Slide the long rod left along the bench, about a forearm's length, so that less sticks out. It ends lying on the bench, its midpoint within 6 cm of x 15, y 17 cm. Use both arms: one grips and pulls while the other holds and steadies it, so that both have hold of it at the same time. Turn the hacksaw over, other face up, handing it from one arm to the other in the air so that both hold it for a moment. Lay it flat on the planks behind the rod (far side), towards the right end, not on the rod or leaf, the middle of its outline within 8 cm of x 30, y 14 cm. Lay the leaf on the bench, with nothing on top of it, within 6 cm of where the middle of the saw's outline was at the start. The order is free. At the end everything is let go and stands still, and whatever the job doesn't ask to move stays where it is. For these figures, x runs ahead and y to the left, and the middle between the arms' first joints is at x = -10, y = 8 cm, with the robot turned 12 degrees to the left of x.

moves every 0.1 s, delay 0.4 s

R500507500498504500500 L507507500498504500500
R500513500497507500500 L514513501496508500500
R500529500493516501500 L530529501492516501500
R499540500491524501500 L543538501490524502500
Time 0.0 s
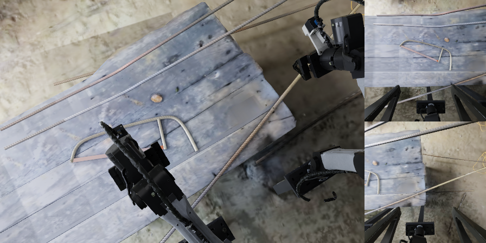C573 R590736368477588541587500549093 L471736296476588540585499553093

R499547501490531502487 L553546500488531503487
R500549503491535502487 L554548501488533504487
R501550505491538503475 L553550503488534505474
R500551505491539503481 L553551503488534505481
R499553506490540502472 L552551503488534505472
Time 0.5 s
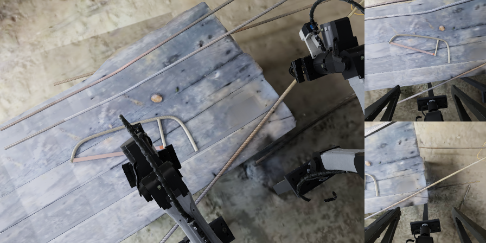C573 R590747367483593534593504536090 L482747296485592535593501537091

R498555506489540502481 L551551504488533504481
R498556505489540501481 L551552504488533504481
R498556504489540501490 L551555505487532503490
R498553503490538501495 L550554505487531503495
R498552502490536501500 L549551505488530502500
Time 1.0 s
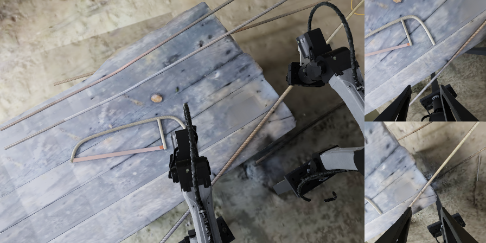C573 R590769366495597522599507492049 L506769297497598521599506489049

R498540501492530501500 L538539505491524502500
R498531500494524502500 L528529503494519501500
R498517500496515502500 L514515501497511500500
R500509498497509501500 L505507498498506500500
R501505497498506500500 L500503495497503500500
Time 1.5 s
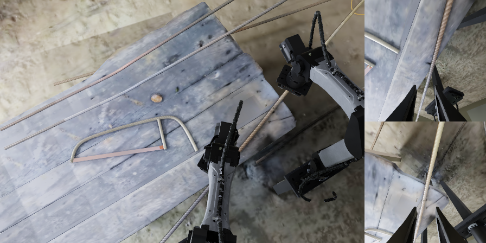C573 R589791366502600506586501449035 L528791298499600502585502447035

R502504496497504500500 L499503493497502501500
R502504495497503499500 L499503492496502501500
R503504494497502499500 L499503492496502501500
R503503495497501499500 L499502492496502501500
R502503496 L499502493497501501500
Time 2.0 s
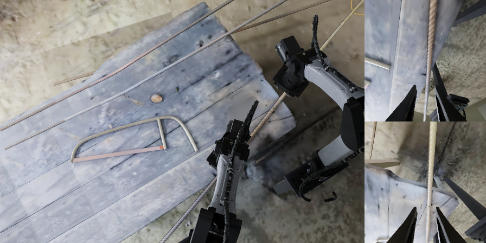C573 R588796367501600505578502437035 L533796301499600502578502438035

R502502496 L499501494
R501501496 L499501496
R501500497 L499500498
R501500498
hold
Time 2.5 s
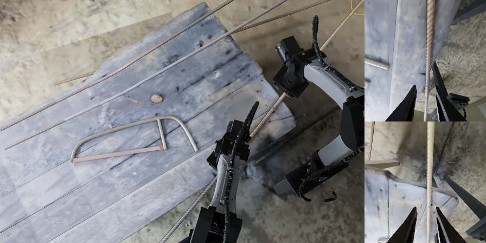C573 R588796367501600504577501436035 L533796300498600500577501437035

hold
hold
hold
R501505500 L501505500
R503509500 L502510499500501500500
